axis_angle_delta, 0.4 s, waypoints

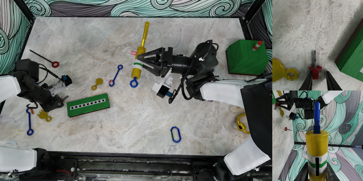R 322 -20 232, 8 99 7, -16 -6 99, 28. L 256 324 15, 13 -17 -98, -72 -69 3, 24. Camera -2 -18 698, 42 3 -91, 2 -100 -2

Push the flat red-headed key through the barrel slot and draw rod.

right position: 0.0 0.0 0.0; rotation: -0.43 -0.41 0.80 0.1; gripper: 0.0
left position: 0.1 0.9 0.6; rotation: -0.66 -0.75 0.03 16.0; gripper: 2.5
